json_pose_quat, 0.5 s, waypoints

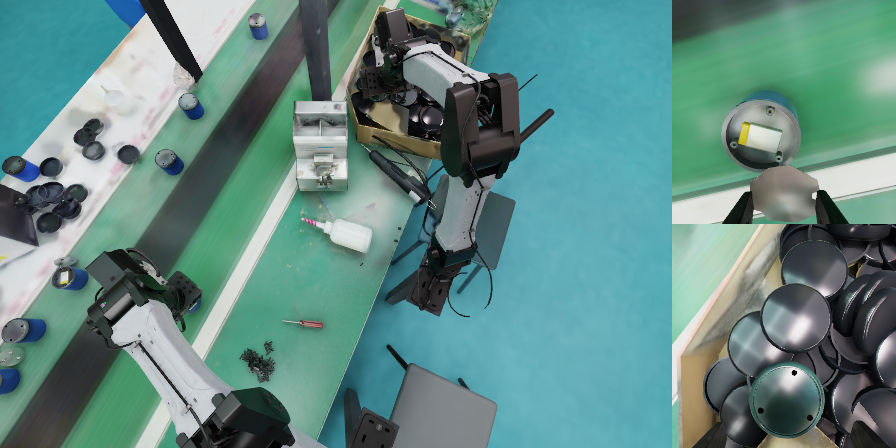R 322 -594 98, 31 -40 -86, -80 -60 -1, 75. L 484 94 75, 14 -3 -99, -24 -97 0, 40. Camera 153 3 778, 15 -28 -95, -90 -43 -2
{"right": {"position": [0.322, -0.594, 0.098], "rotation": [0.114, 0.862, -0.433, 0.236], "gripper": 0.075}, "left": {"position": [0.484, 0.094, 0.075], "rotation": [0.007, 0.990, -0.119, 0.074], "gripper": 0.040}}

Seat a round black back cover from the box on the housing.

{"right": {"position": [0.328, -0.602, 0.064], "rotation": [0.116, 0.862, -0.432, 0.239], "gripper": 0.076}, "left": {"position": [0.501, 0.100, 0.067], "rotation": [0.003, 0.991, -0.115, 0.066], "gripper": 0.038}}
